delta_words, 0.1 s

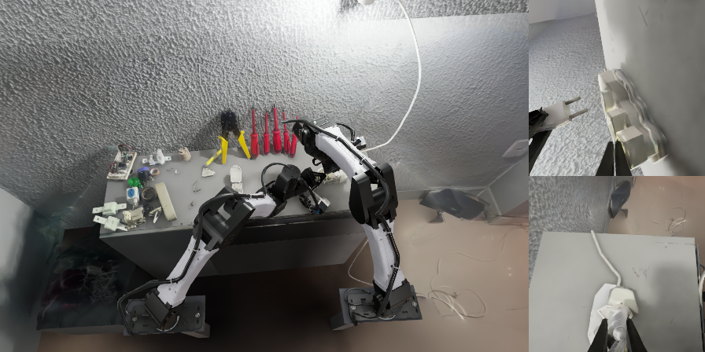R 250 891 560, 61 77 17, 18 7 -98, 14. L 196 955 547, 83 28 49, -33 94 1, 0. Camera 996, -1 87 50, 100 1 0

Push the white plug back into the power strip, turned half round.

R left 2 down 14 tipnear 1 tipright 2 close 14 L left 9 down 10 away 2 tipnear 1 ccw 2 tipleft 2
